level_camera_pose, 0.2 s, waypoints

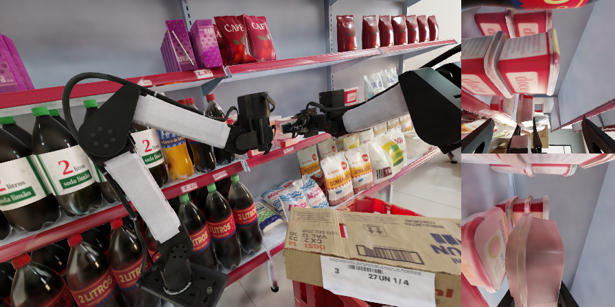R 232 141 743, -38 4 92, -1 -100 4, 34. L 73 103 629, 8 2 100, 2 -100 2, 91. Camera 813, -5 28 96, 98 19 0
R558535436462504592499400504034 L518526407508502600502400502091

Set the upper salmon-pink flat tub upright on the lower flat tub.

R558537436461504592500400504008 L518526407508501600502400501092
